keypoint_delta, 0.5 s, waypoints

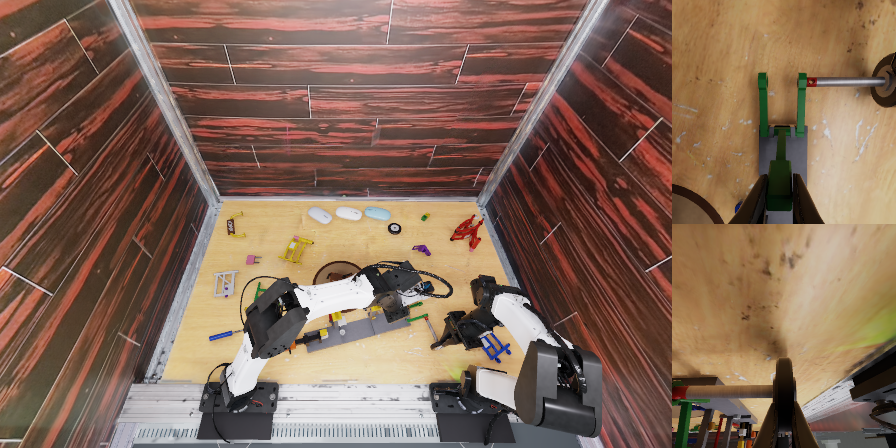R 316 848 244, -41 91 -12, 25 -2 -97, 12. L 192 817 327, 43 89 11, 24 0 -97, 16. Camera 911, 0 78 62, 100 0 0

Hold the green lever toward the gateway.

R495501518502500492496501515 L500500500499500504501500496
